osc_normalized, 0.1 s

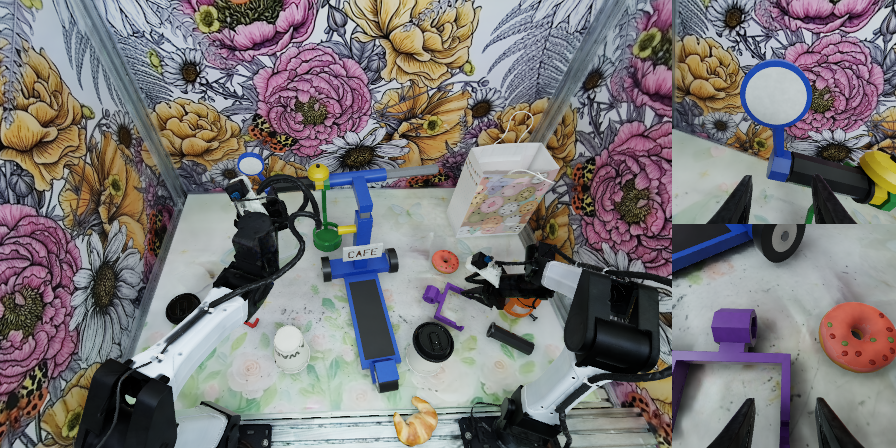R 336 -298 49, 37 66 -65, 88 -48 2, 44. L 424 215 322, 99 10 -1, 10 -93 35, 44. Camera -109 72 860, 64 -2 -77, -3 -100 0

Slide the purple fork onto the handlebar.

[0.005, 0.009, -0.019, 0.002, 0.007, 0.001, 0.09, 0.000, 0.000, 0.000, 0.000, 0.000, 0.000, 0.07]
